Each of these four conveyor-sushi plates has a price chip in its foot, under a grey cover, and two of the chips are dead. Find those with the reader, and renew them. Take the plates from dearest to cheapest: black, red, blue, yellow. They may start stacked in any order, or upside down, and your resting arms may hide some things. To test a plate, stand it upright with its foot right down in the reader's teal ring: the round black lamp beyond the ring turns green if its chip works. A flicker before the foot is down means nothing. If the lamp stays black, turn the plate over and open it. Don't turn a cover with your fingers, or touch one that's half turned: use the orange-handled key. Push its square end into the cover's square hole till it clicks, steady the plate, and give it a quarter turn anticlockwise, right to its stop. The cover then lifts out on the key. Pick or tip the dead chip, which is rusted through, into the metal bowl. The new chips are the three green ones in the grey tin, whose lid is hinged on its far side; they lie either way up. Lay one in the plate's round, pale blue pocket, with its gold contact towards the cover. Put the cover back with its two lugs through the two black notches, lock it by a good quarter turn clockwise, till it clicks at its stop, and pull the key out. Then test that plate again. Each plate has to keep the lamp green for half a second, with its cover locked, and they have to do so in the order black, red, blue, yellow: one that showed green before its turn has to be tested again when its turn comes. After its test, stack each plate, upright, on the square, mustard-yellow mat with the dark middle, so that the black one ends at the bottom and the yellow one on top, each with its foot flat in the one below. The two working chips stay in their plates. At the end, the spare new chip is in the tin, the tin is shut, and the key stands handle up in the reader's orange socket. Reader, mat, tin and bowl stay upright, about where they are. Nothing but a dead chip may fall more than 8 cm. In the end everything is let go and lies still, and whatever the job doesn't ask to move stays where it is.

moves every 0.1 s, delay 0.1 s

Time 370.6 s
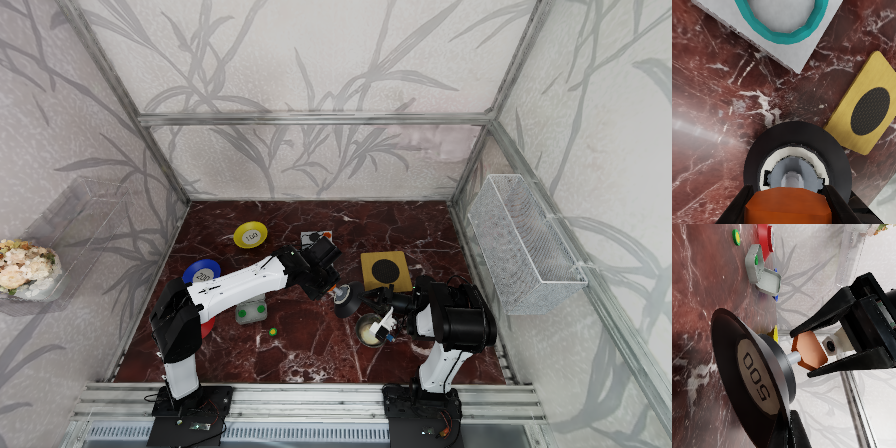C551 R512704340403507525494400505003 L493703347532591526572459556044

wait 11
L501500500
hold
hold
hold
hold
hold
hold
hold
L499498500
L498497501
L497495501
L497494501
L491489501
L485483502
L478477504
L471471505
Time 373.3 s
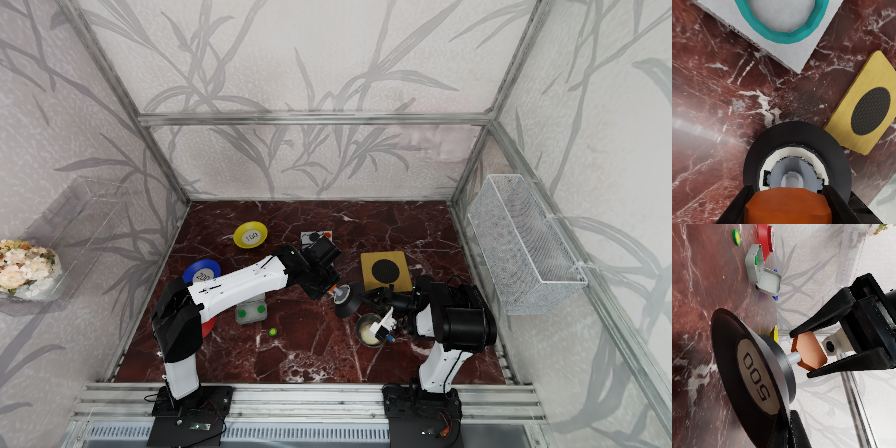C551 R513704341403507525494400505003 L491702348532591525572459557044

L474471505
L482476502
L493480497
L496483496501503499490
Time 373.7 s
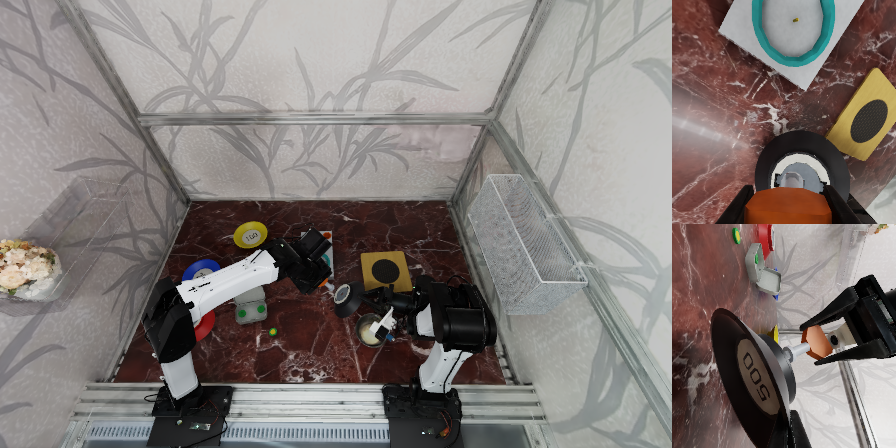C551 R513704341403507525494400505003 L486700349530592525571461558044

L497482496501502498490
L497482497502502498490
L498485497502502498490
L499488498
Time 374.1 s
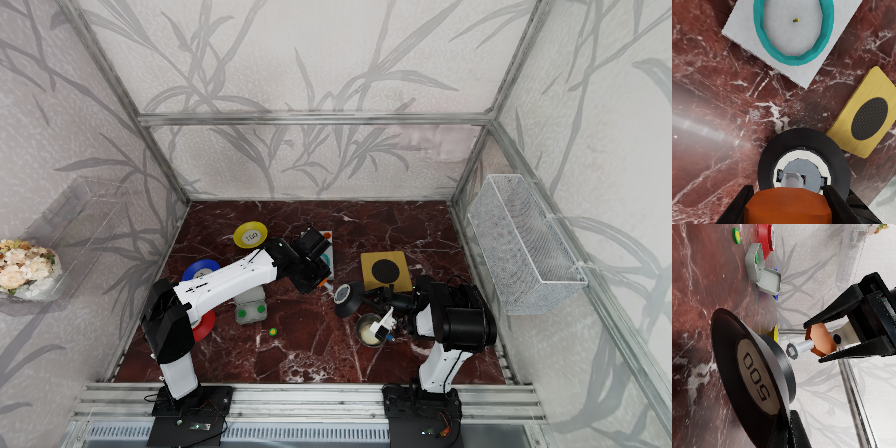C551 R513704341403507525494400505003 L486697349531592526572460556044

L500495499
hold
L500502500
L500502500
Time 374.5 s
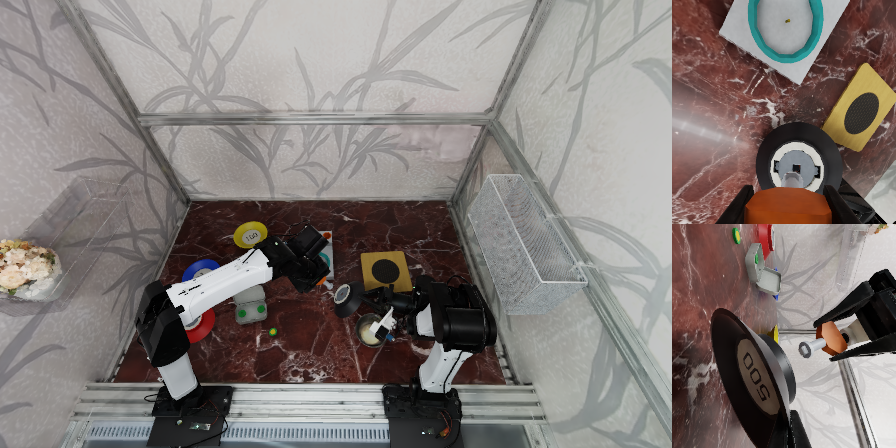C551 R513704341403507525494400505003 L486695348532591526572459555044

L500502500
L500502501
L500502501
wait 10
L505507500502501498490
L509511500504503497490
L511514499505504497490
L511510498505504497490
L512505499505504497490
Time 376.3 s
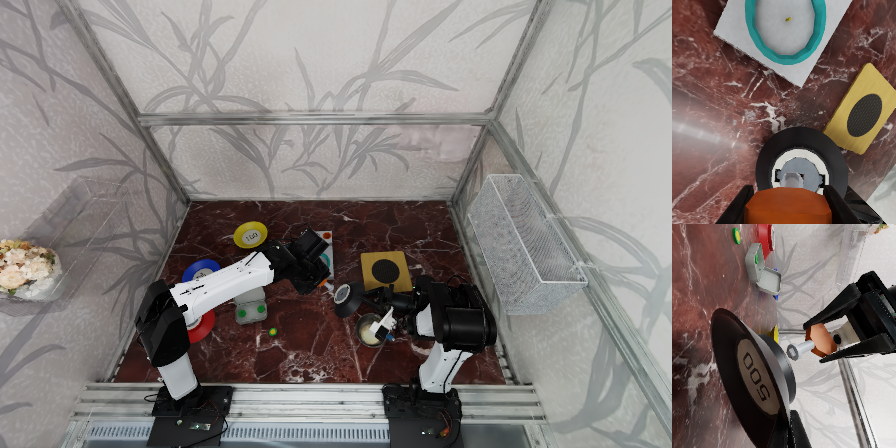C551 R513704341403507525494400505003 L487700349534590528572456554044

L512503498504503497490
L510503497503502498490
L508506496
L508508495
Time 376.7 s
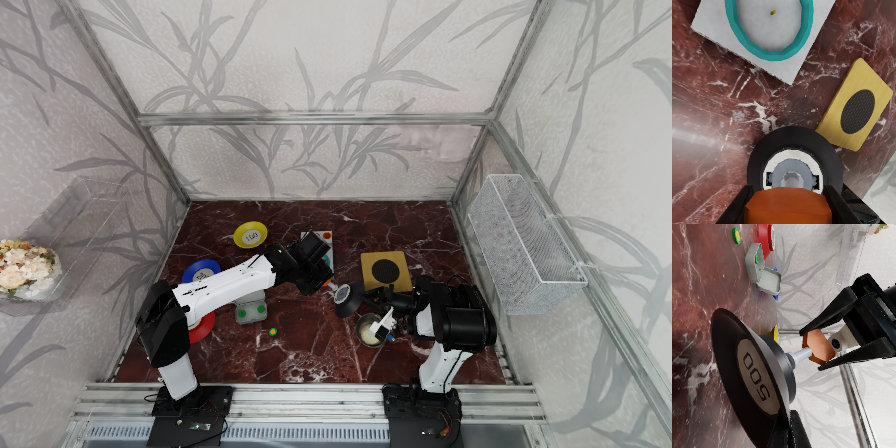C551 R513704341403507525494400505003 L489700349537588529572453551044

L507509495
L505509496
L502509497
L501510497
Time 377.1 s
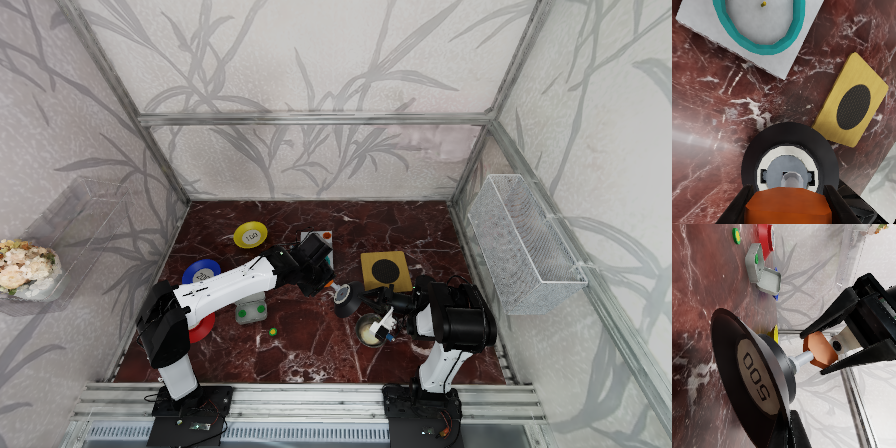C551 R513704341403507525494400505003 L491699349539587530572451549044

L500510497
L500508497
L500505498
hold
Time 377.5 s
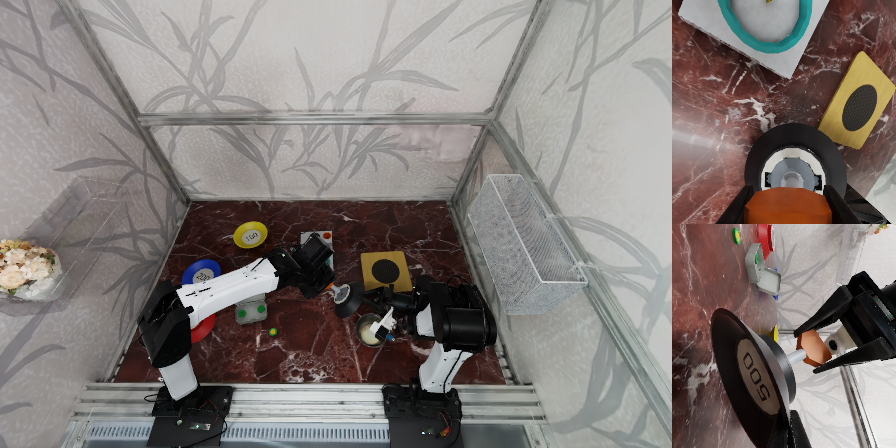C551 R513704341403507525494400505003 L491702348537588530573453550044

hold
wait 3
L501501499
L502501498
L503502498
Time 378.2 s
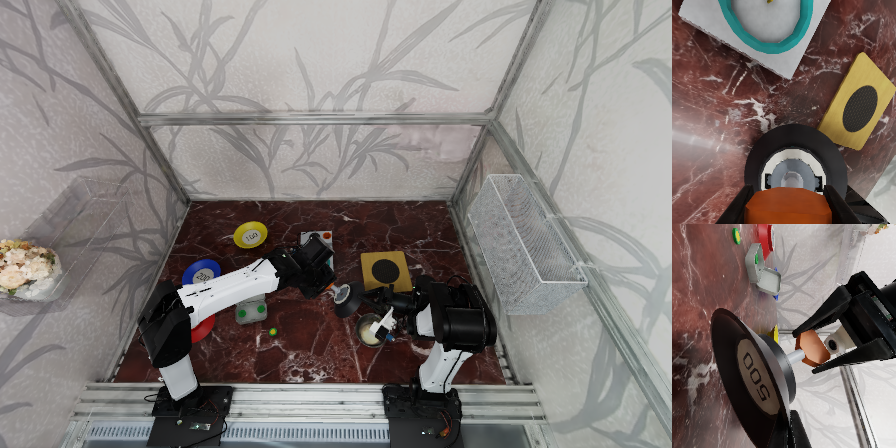C551 R513704341403507525494400505003 L491702348537588530572452550044

L503502498
L503503499
L503503499
L502502500
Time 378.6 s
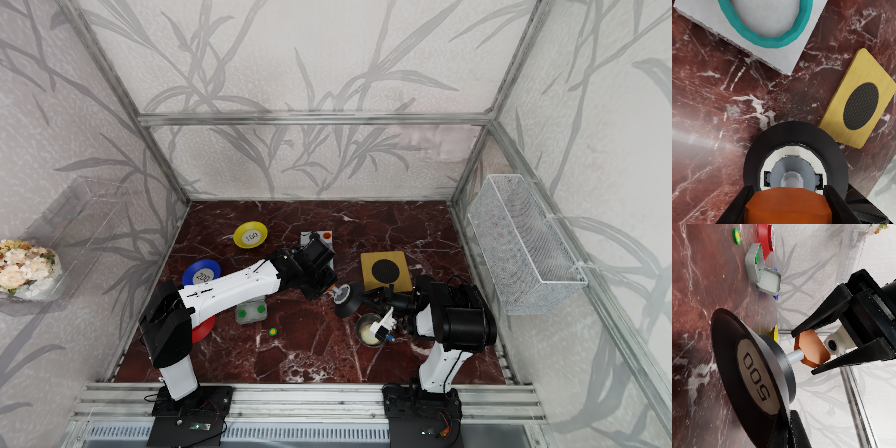C551 R513704341403507525494400505003 L492703347537588530573453550044

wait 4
L501501500
hold
L502501500
hold
hold
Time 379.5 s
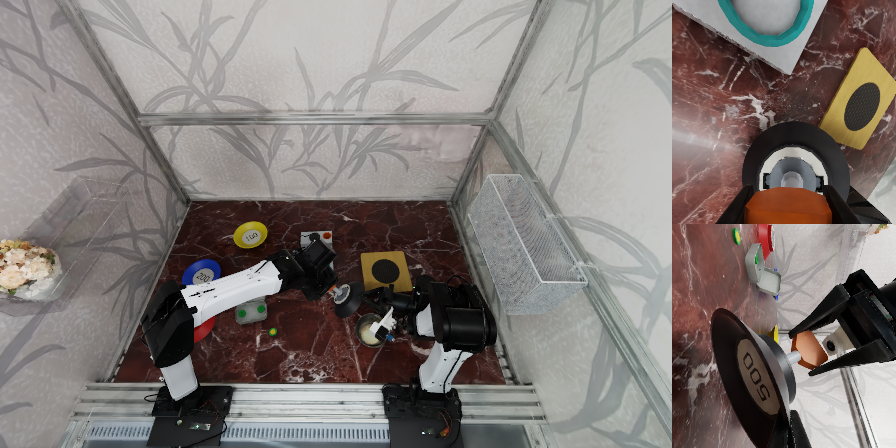C551 R513704341403507525494400505003 L493703347537588530573453550044

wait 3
L501499499501501500490
L502500499
L502501499
L502502499
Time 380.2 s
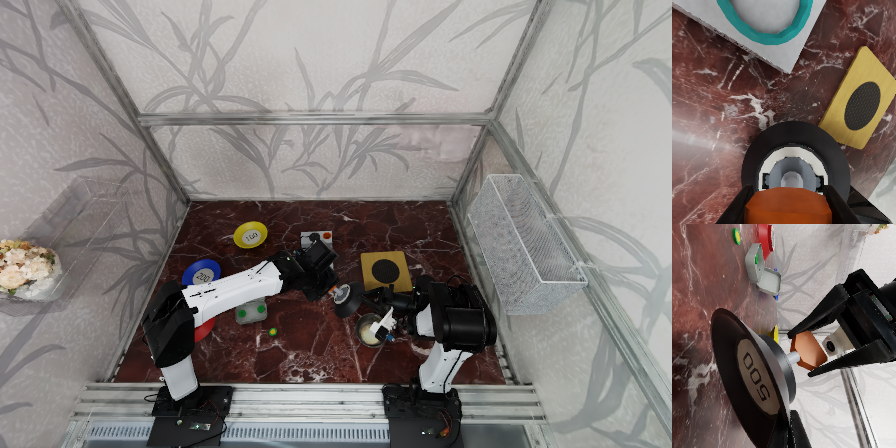C551 R513704341403507525494400505003 L493703347537588530573453550044

L503503499
L504504499
L504503499
L504503499
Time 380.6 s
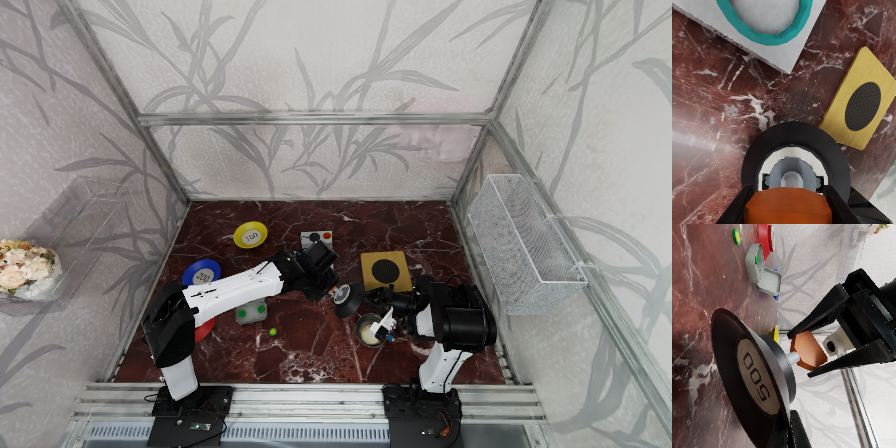C551 R513705341403507525494400506003 L493704347536588531573453549044

L504503499
L504503499
L504503499
L504503499
L503502499
L502502499
hold
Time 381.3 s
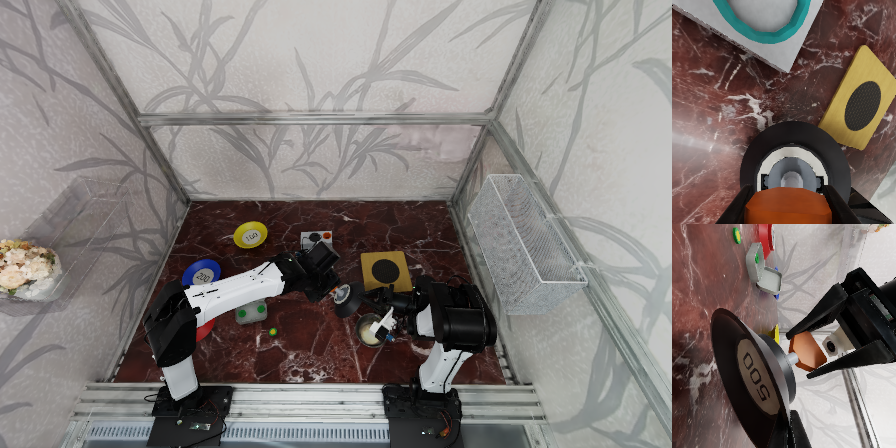C551 R513705341404507526494400506003 L494704347537588531573452549044

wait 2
L500500499
L500501499
L500500499497498500490
L499500499495496501490
L499500499494495501490
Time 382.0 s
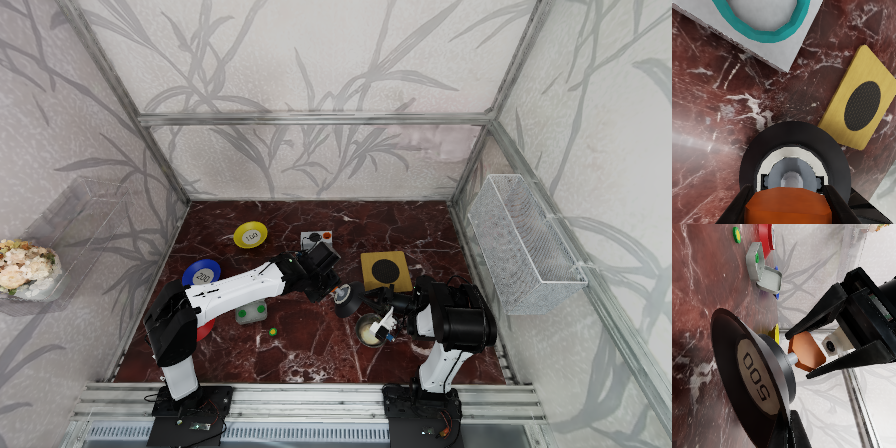C551 R513705341404507526494400506003 L494704347536588531572453550044

L499500499493494502490
L499500499492494502490
L499500499492494502490
L499500498492494502490
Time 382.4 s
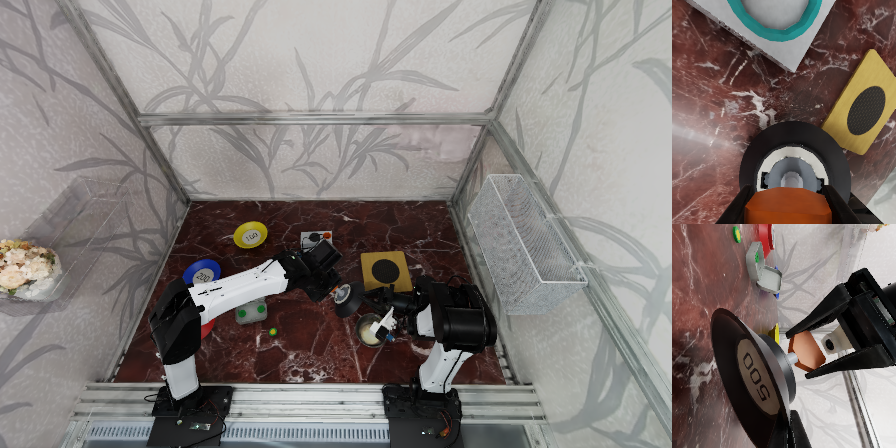C551 R513705341404507526494400506003 L494704347533590528570457556044

L499500497492494502490
L499500498491493502490
L499501498491493502490
L499501497491493501490
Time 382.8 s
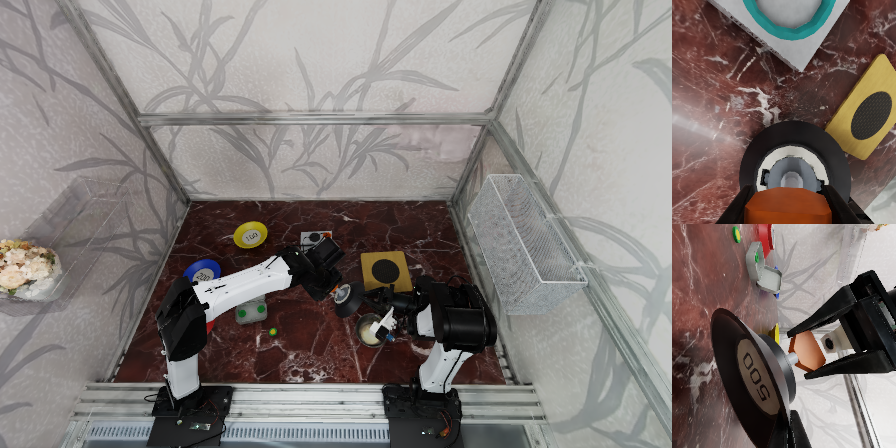C551 R513705341404507526495400508003 L494704347529592524569462561044

L500500500500500500490
L500500500500500500490
hold
hold
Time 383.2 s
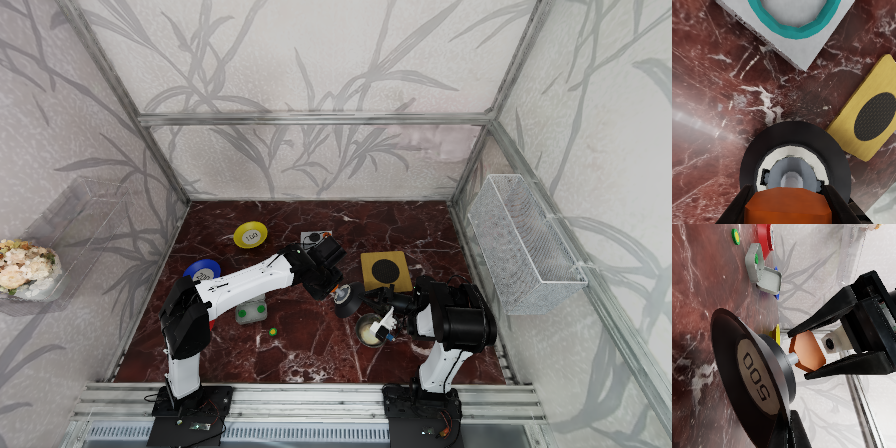C551 R513705341404507526495400508003 L494704347529593524569462562044

hold
L498499501504503498490
L496499501507506495490
L497499500507505496490
L497499500504504498490
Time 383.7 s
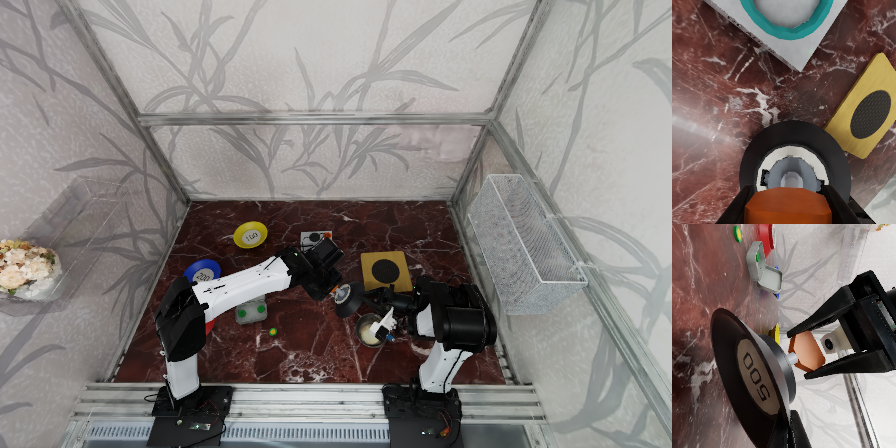C551 R513705341404507526494400505003 L494705347534590528569456558044

L497498501502503500490
L495498503
L496497501
L496497501
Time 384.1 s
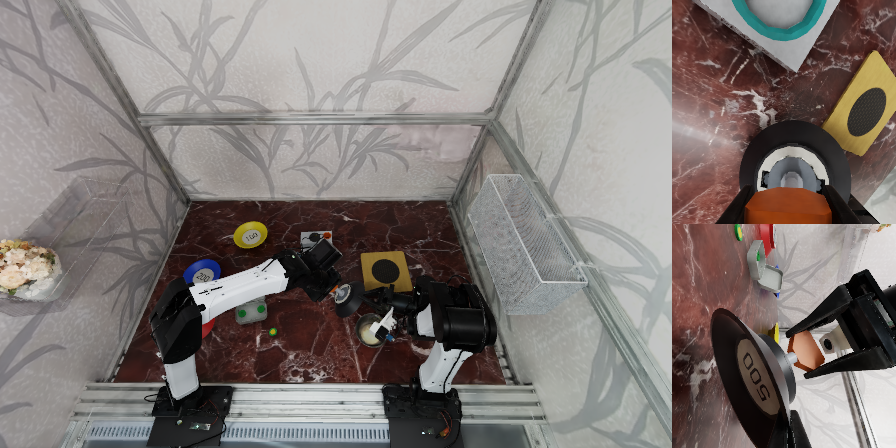C551 R513705341404507526494400505003 L494705347535590528570456556044

L496497500
L496497500
L496497500
L496497500
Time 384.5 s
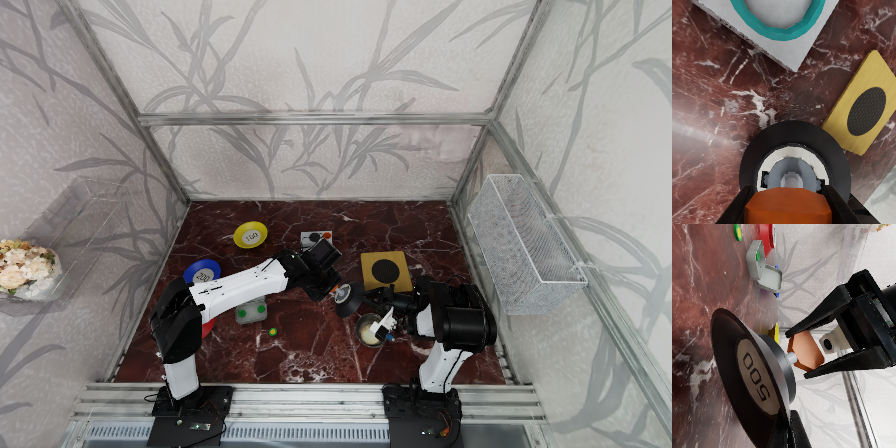C551 R513705341404507526494400505003 L494705347535590528570456556044

L496497500
L496497500
L496497500
L496498500
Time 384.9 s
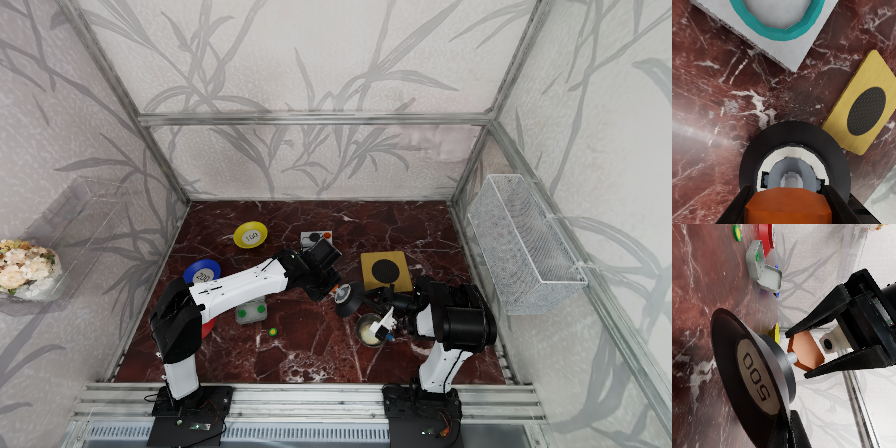C551 R513705341404507526494400506003 L494705347535589528570455556044

L496498500
L497498500
L497498500
L497499500
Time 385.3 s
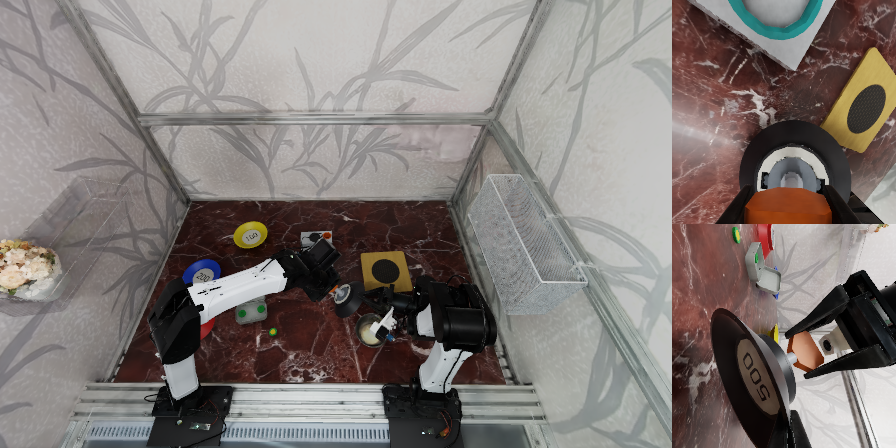C551 R513704341404507525494400506003 L494704347536589527571455555044

L497499500
L497499501
L498499501
L498499501
L498499501
L498499501
L498499501
L498500501
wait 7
L501498501
L501497500
L501497500
L501497500
L501497500
L501497500
L501497501
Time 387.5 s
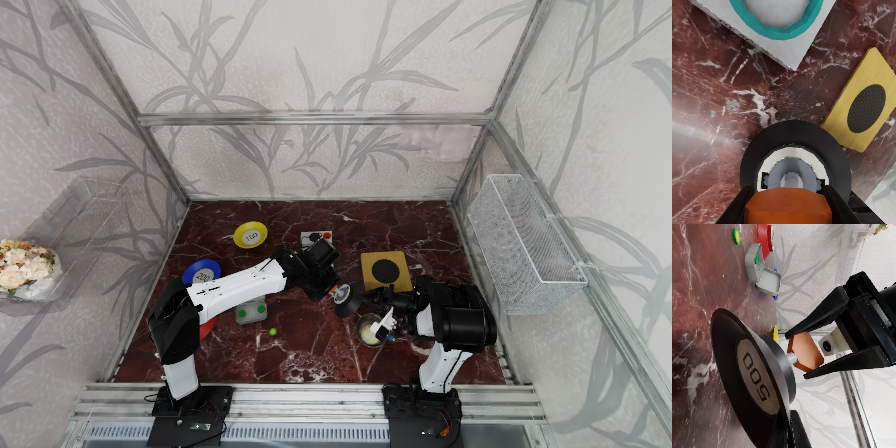C551 R513704341403507525494400505004 L494704347535590527571455555044

L502498501
L502499501
hold
hold
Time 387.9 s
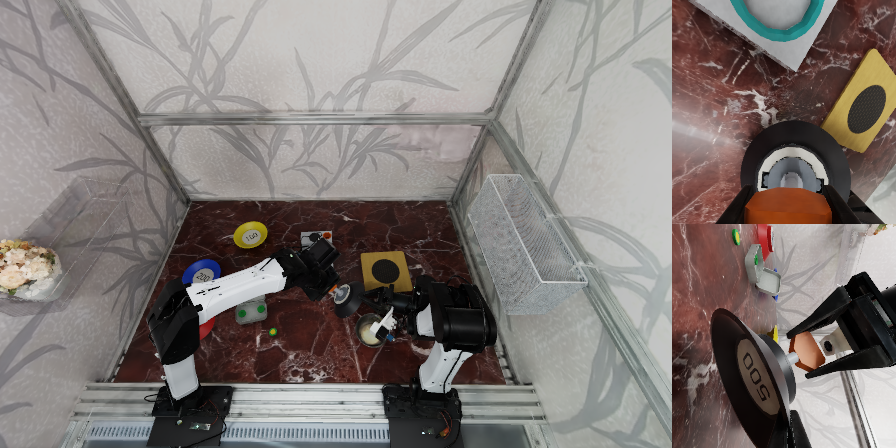C551 R513704341403507525494400505004 L493704347535590528571456555044

hold
hold
hold
hold
L501499500
L500498499
L500498499
L500498500
L500498499
L500498499
L500498499
L500498499
L500498499
L500498499
L500498499
L500498499
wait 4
L502499499
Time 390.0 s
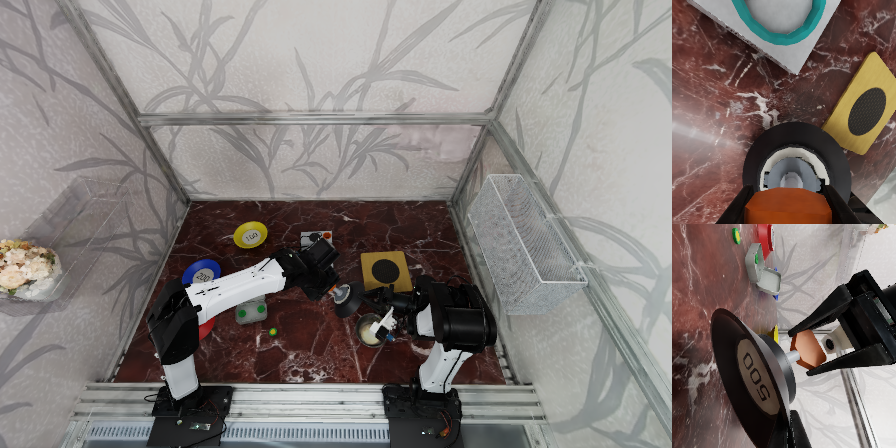C551 R513704341403507525494400506004 L493703347533590528571456555044

L503499499
L503499500
L503499500
L503499500
L503499500
L503499500
L502499500
L502499500
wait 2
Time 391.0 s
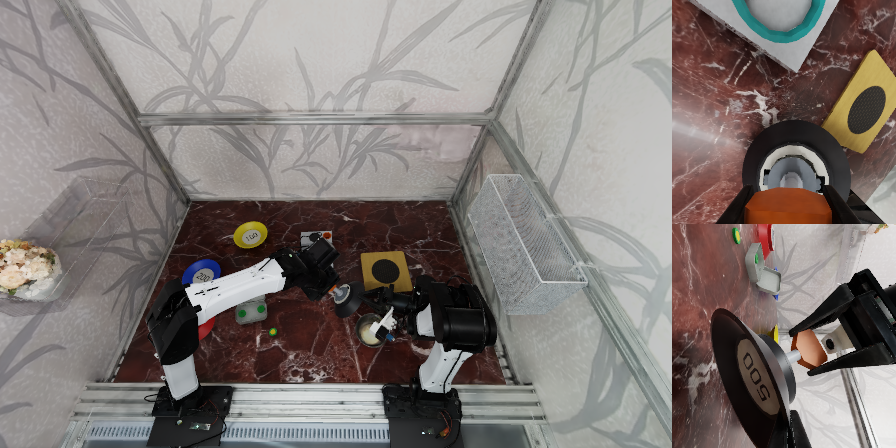C551 R513704341403507525494400506004 L493703347535590528571456555044

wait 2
L499499501
L498498501
L497497501
L495496501
L490492503
L485489504
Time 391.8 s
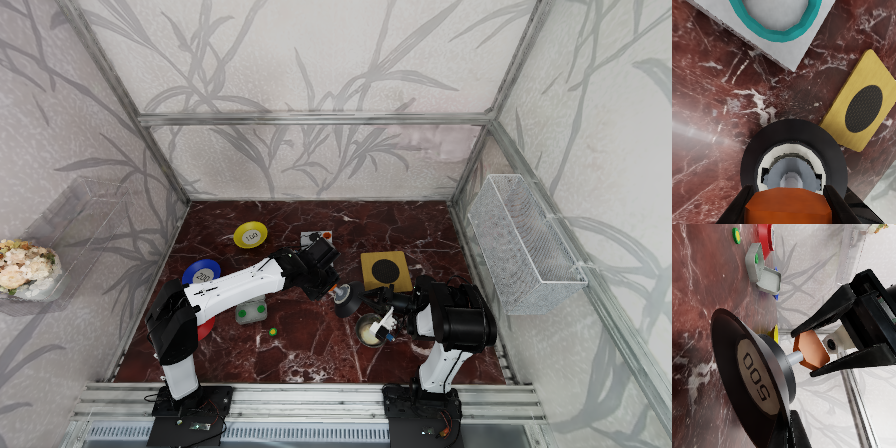C551 R513704341403507525494400506004 L493702347536589528570455555044

L478485506
L473483506
L479488503499501503490
L486495500499502503490
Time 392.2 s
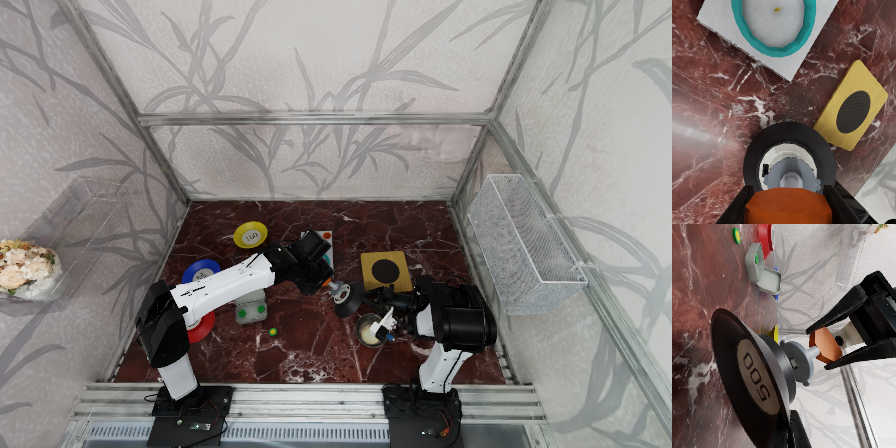C551 R513704341403507525494400506004 L487696350536588529568453556044

L494500498499502503490
L495503498498502503490
L496503499499501503490
L496502499
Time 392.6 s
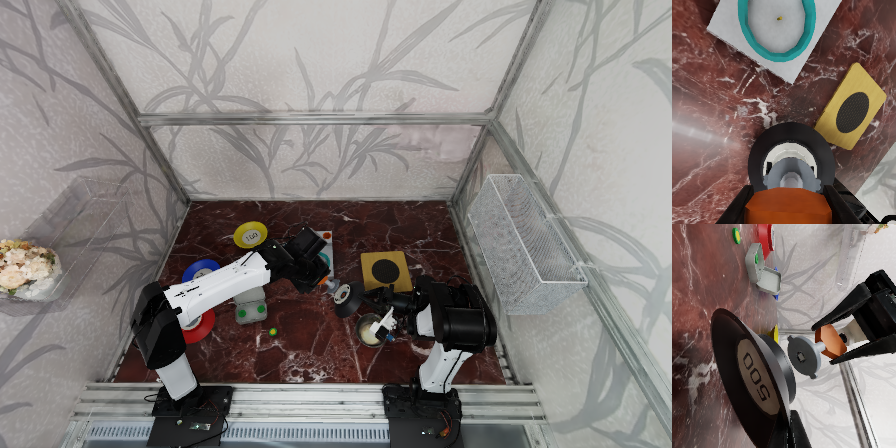C551 R513704341403507525494400506004 L487696349536589528570454555044

L497502500
L498502501
L498502501
L499502502
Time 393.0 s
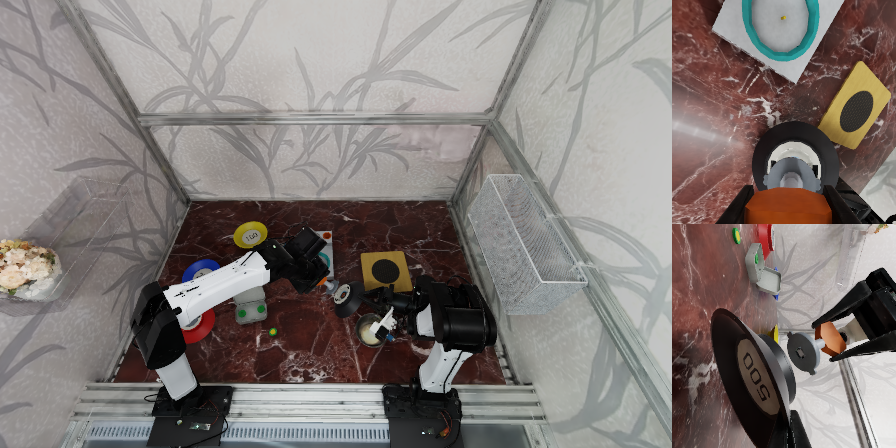C551 R513704341403507525494400506004 L486695349535589528571455555044

L499502502
L499502502
L499502501
L499503501
L500503501
L500502500
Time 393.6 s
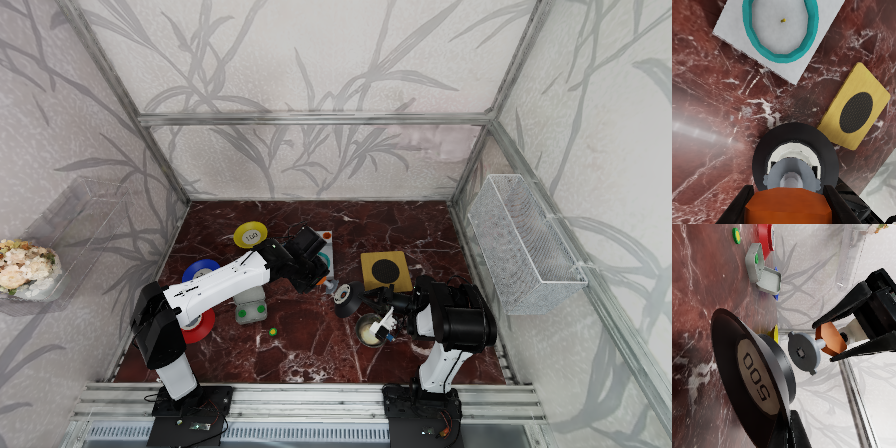C551 R513704341404507525494400506003 L486696349535590528571455555044

L500502500
L500502500
L500502500
L500502500
L500502500
L500502500
L500502500
L500502500
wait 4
R503492497493504500497 L497504498503507502490
R505483493487509500497 L494507496507513504490
R507476490481513500497 L491511494510519506490
R509478491475516500497 L490507493513522506490
R510487492469517500497 L492497495516524504490
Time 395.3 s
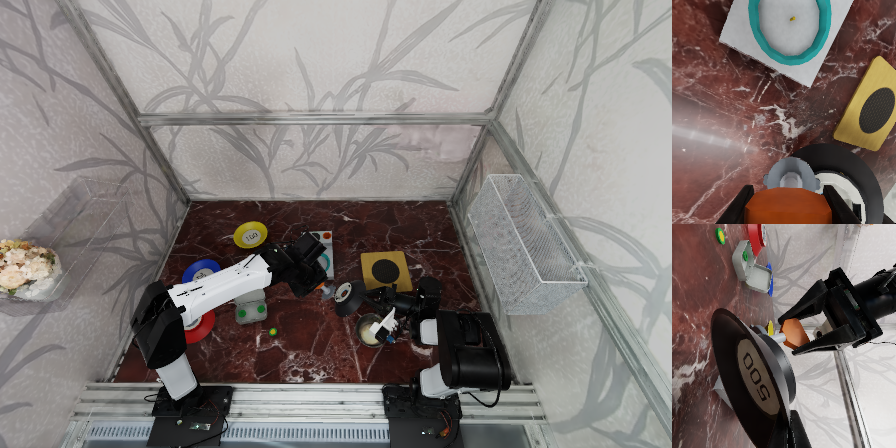C551 R514694338406508533494401509003 L482703347531591526581460543044

R511494492464518501497 L494491497518524502490
R511498492462518501497 L495491498518525502490
R512497493462519501497 L494495497518525504490
R512494493464519501497 L494497496518525505490
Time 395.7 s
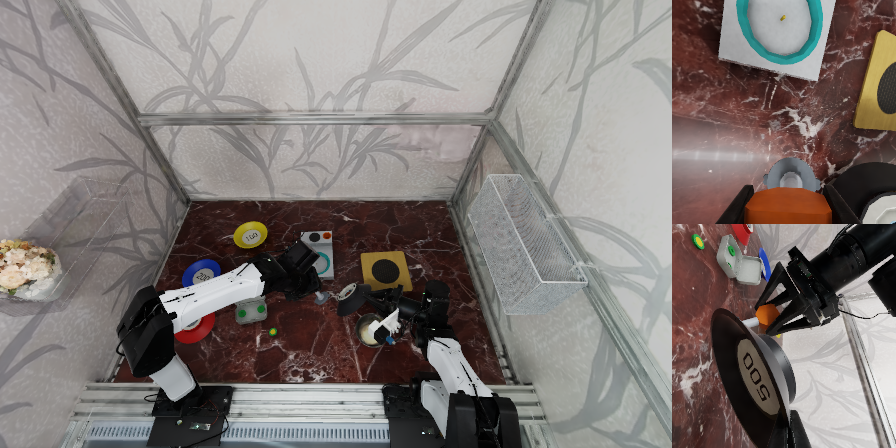C551 R516687334413518546499407536003 L479705345533589530591461515044

R513493491465519501497 L493498496518524505490
R515493485466518502497 L493497496518524505490
R518491479466518502497 L495496496518525505490
R520498473467518502497 L495497496518525505490
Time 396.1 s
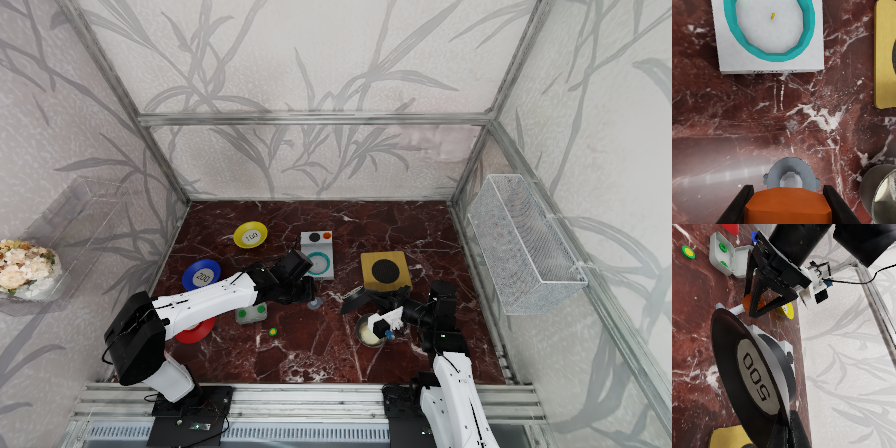C551 R520682331420528553507417555003 L475709343533589532594467493044

R520504469467517503497 L495498496518525505490
R518513469468516503497 L495498496518525505490
R515518470467515504497 L496497497519525505490
R512517470470514504497 L497496498519524505490
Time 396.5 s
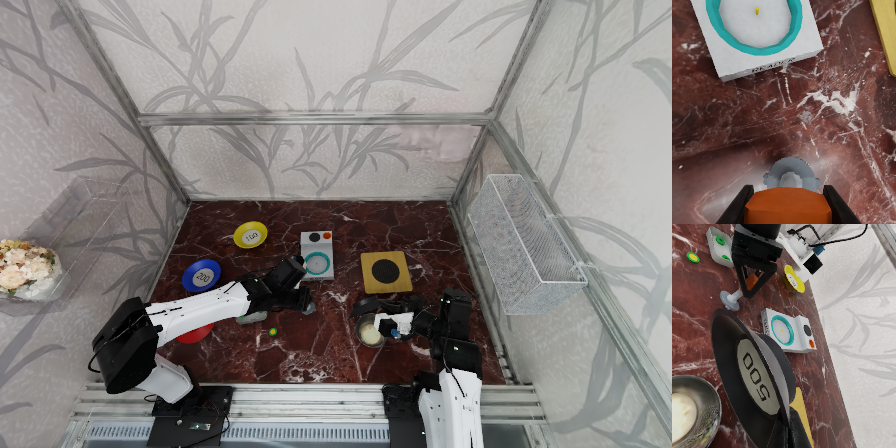C551 R526683324430542558521434572003 L471713341534587535592477467044

R511516471472514504497 L498495498519524506490
R511516472474514504497 L498495498519524506490
R510516472474513504497 L498496498519524506490
R505510478482508503497 L496497497519524506490
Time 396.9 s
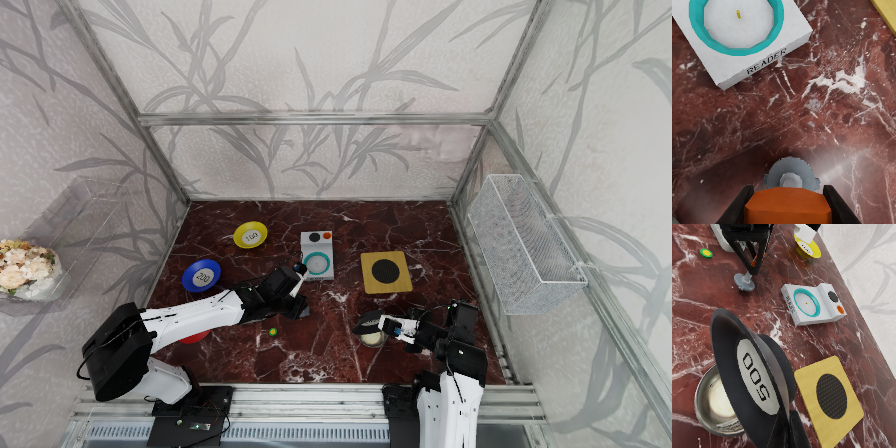C551 R531689318438554557536455582003 L467715340535586538583490446044

R500503484489503502497 L497497497519524506490
R498501493486499504497 L501498500515518503490
R499501500481497506497 L505498502512511500490
R500503505476497506497 L508498504508506497490
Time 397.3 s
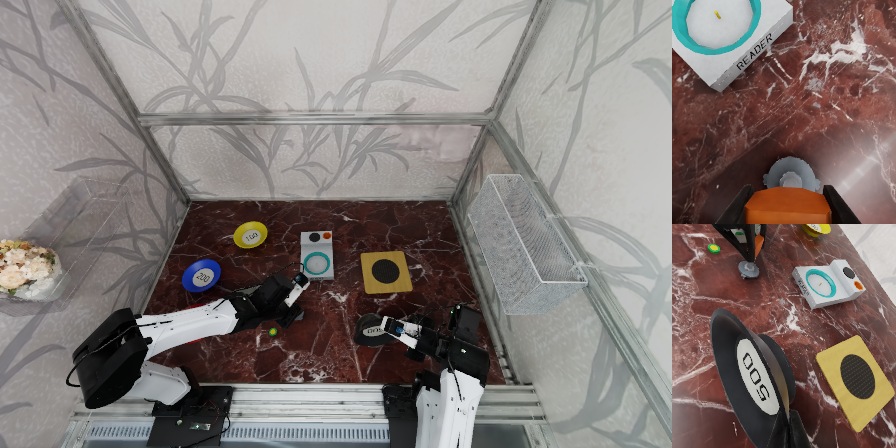C551 R532692316438561550540470587003 L465718339536584541573503431044

R499504506475497505497 L507500503506504497490
R498504505475498503497 L507501502505503497490
R499504506475499502497 L506503500504502497490
R498506506473501500497 L505504500503502498490
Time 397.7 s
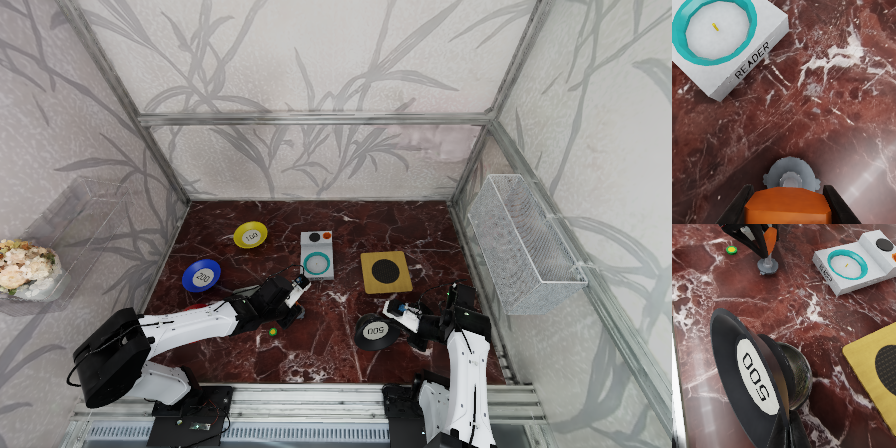C551 R533696319434570527537499593003 L465720339537582543571504430044

R498507506473502498497 L505503500502502498490
R497508506473503495497 L505502500502502498490
R497507506473504493497 L504501499
R496506506473505491497 L503501497501502499514
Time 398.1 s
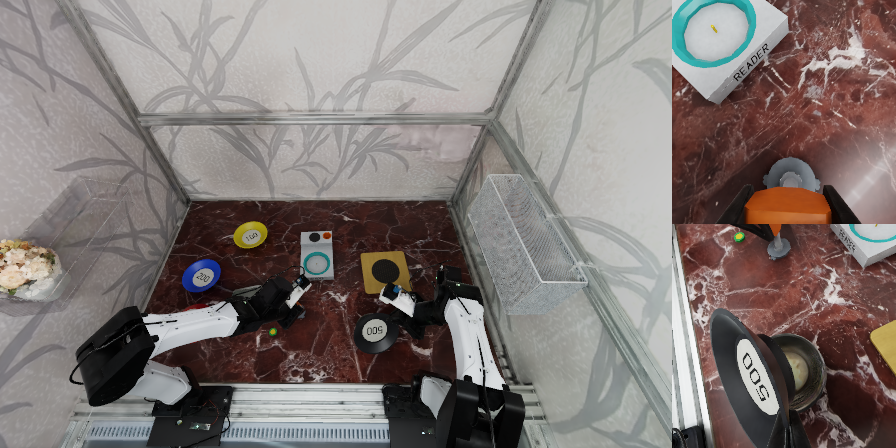C551 R532700322436577510538520591003 L466720340538581544571505430044

R496505505473507489497 L503501497501502499508
R498501501480506492497 L503502497501502499507
R500498496487505495497 L502501498
R501497492491504498497 L502501498
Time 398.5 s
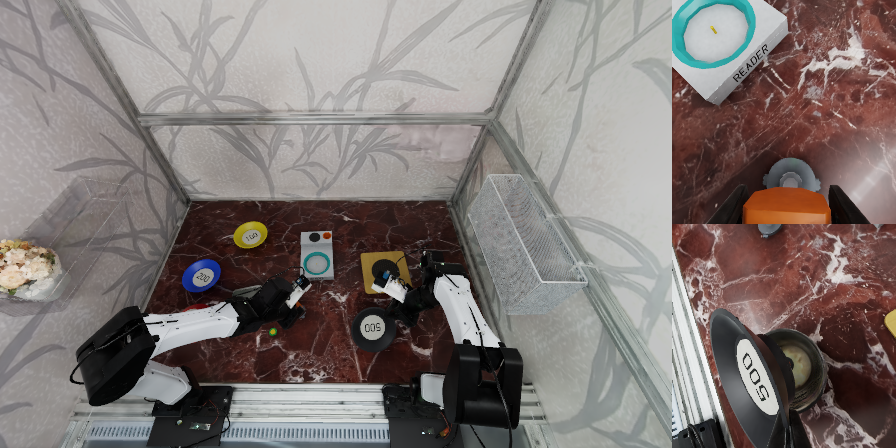C551 R531702326444583499544531584003 L466720340539581544571505429052

R499495491493502500497 L502499498
R491490489502498503497 L501499498
R483485487510494505497 L500500499
R477481486517491508497 L498496498500500500510
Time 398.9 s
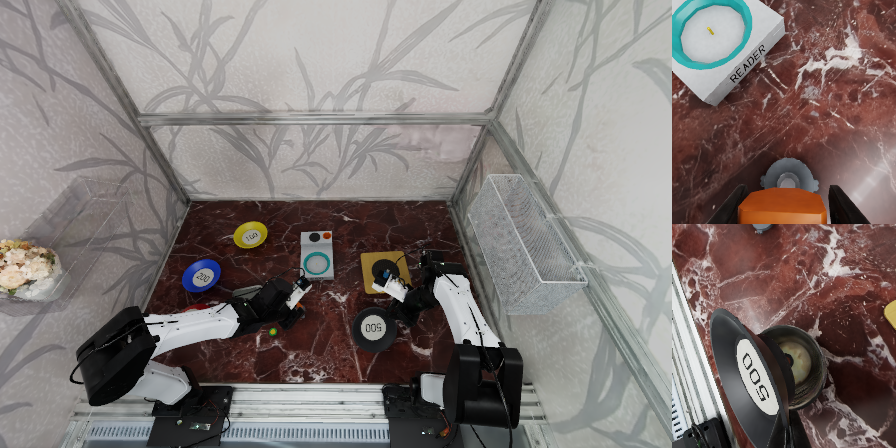C551 R530701325445583501544528585003 L466720340539581544570505429052

R473481486520490510497 L497492496500500500510
R473483490520490512497 L494485492500499500506
R472484493521489512497 L490479488
R473485497522489512497 L487475486
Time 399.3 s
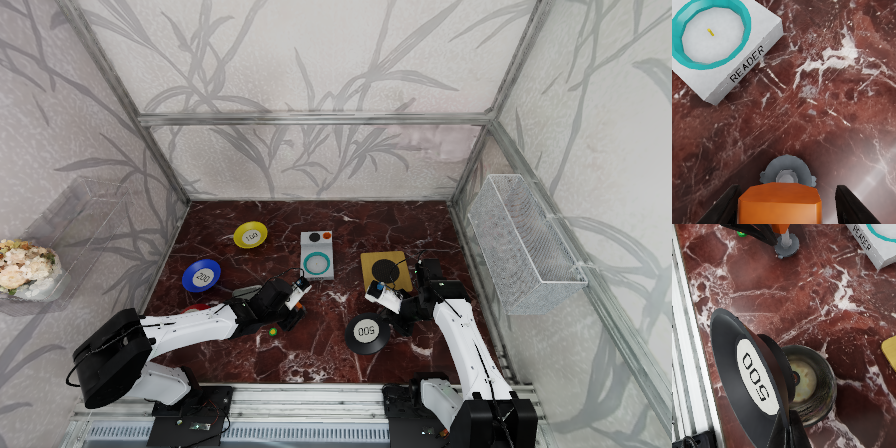C551 R524696320440579513534511593003 L466717338541580545569505428061

R473484499523489513497 L484477485
R473485501524489513497 L482488486497504507500
R473484504524489512497 L481498487496509513500
R472484508525488511497 L482503489496514518493
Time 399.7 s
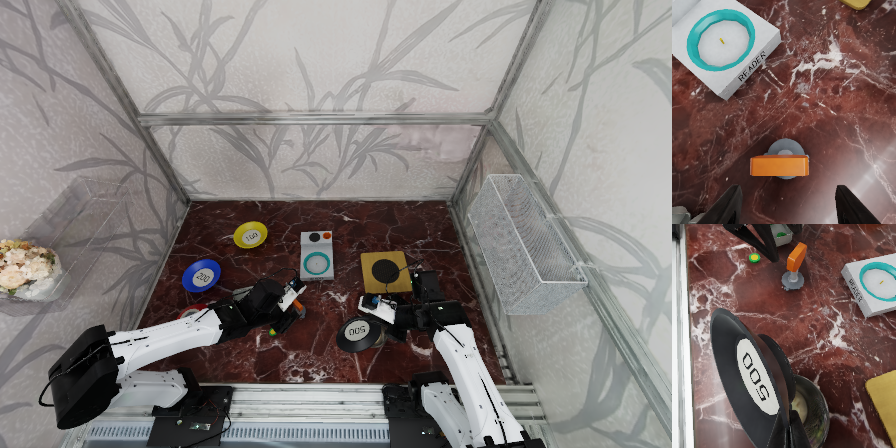C551 R516694319431568525522487597003 L462713333538582542565508425060

R471483511526488510497 L484501491497516519493
R471484516527488509497 L485501493497517519493
R472484519528488509497 L484503492496518520500
R476486524529489509497 L482506490494519519494
